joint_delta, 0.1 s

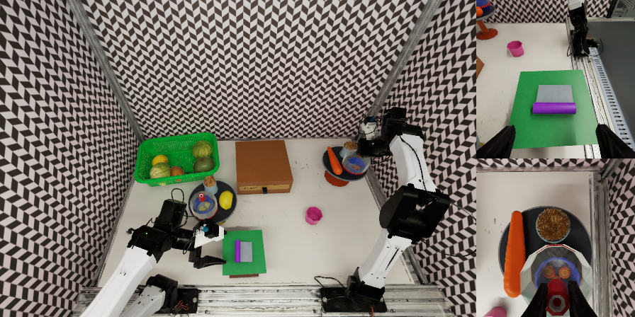R joints -17 112 112 -62 -9 -15, 465 -417 216, 47 0 -88, 0 -100 0, 20. L joints -20 46 37 -51 55 55, 119 118 192, -1 -87 -49, -100 1 0, 81. Camera -111 55 892, 63 1 -77, 0 -100 -2

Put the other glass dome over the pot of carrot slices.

R498471452533496501480 L500500500500500500501
